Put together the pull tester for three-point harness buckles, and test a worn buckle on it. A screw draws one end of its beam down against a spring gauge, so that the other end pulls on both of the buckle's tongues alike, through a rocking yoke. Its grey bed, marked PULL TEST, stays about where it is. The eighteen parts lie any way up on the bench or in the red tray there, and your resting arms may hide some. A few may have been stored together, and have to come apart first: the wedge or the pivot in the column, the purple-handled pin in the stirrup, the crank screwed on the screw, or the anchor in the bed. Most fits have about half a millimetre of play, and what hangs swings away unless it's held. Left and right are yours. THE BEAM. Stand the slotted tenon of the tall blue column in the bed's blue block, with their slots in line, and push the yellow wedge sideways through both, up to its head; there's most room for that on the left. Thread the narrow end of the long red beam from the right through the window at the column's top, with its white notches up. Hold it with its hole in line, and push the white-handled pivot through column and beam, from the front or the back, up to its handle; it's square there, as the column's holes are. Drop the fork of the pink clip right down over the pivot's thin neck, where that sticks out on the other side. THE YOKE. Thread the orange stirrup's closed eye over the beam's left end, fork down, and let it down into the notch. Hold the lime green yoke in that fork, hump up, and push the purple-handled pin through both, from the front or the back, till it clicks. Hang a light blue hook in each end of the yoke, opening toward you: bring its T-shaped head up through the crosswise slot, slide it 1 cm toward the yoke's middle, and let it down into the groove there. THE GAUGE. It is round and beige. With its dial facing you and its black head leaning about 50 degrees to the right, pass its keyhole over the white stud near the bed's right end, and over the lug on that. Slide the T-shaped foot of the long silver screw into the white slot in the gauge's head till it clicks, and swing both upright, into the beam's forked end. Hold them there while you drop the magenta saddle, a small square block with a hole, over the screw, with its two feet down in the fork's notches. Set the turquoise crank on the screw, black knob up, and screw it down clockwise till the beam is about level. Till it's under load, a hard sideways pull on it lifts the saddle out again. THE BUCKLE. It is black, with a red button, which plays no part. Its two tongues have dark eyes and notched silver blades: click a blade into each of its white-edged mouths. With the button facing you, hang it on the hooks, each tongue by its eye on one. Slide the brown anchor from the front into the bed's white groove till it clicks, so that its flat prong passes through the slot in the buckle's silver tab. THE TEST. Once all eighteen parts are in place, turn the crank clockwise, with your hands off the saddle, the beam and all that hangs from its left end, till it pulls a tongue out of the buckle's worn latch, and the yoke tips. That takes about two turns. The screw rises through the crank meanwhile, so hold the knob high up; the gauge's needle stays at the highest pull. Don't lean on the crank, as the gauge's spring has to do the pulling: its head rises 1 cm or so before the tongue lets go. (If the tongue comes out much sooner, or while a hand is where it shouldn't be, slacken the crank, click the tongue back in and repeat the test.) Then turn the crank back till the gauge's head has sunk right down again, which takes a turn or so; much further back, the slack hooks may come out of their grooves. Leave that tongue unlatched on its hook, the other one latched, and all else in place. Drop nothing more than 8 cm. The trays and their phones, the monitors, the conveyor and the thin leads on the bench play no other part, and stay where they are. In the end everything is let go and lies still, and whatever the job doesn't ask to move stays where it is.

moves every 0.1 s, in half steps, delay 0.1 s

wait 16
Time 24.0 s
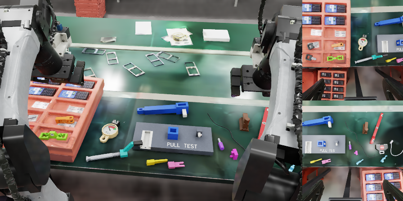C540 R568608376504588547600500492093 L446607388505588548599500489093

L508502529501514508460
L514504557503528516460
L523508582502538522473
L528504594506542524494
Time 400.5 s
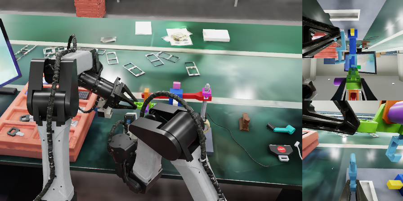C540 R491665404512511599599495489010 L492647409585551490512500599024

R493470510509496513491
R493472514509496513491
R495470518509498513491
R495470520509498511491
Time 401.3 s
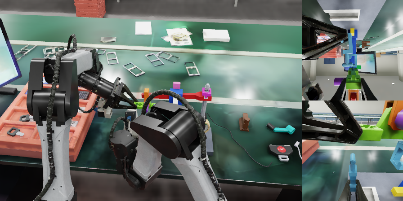C540 R491665408511511599599497489010 L492647409585551490512500599024

R497474516507498509491
R499474516507500509491
R501474512507500509491
R499476510507500509491
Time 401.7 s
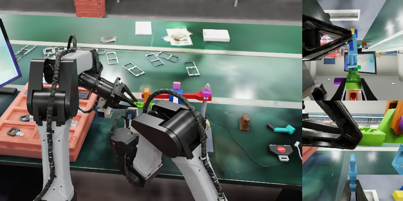C540 R491664409511511599599497489010 L492647409585551490512500599024

R498476506507498509491
R498476506509498509491
R498476506509498509491
R498476504509500509491
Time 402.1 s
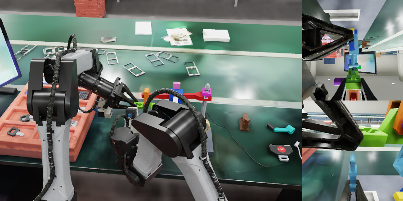C540 R491665409510511599599497490010 L492647409585551490512500599024

R498474504509500509491
R498478502508500507491
R500484502506500504491
R500488502
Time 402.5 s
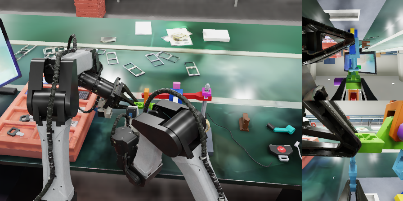C540 R491662410510508599599500490010 L492647409585551490512500599024

R500492502
R500496500
hold
hold
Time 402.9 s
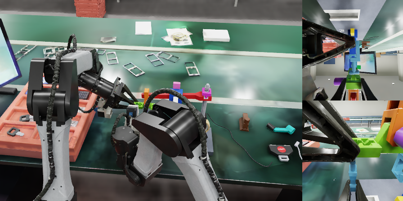C540 R491662410510507599599500490010 L492647409585551490512500599024

hold
R500494500502500500491
R500488500
R500488500504500502491
R500486500506500502491
R500488498
R500492498
